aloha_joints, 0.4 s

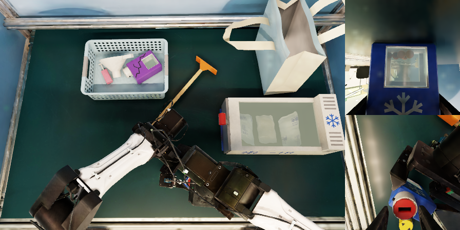R joints 53 82 67 -60 -7 -30, 169 -55 144, 6 27 -96, 99 -11 4, 42. L joints -41 117 77 -42 55 -100, 192 -56 76, -50 -65 -57, 80 -60 -2, 80. Camera 150 -1 853, 29 1 -96, 0 -100 -1
[-0.724, 2.042, 1.343, -0.737, 0.965, -1.744, 0.87, 0.933, 1.437, 1.174, -1.050, -0.116, -0.529, 0.45]

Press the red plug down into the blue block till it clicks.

[-0.724, 2.042, 1.343, -0.737, 0.965, -1.744, 0.43, 0.920, 1.433, 1.232, -1.108, -0.120, -0.544, 0.10]
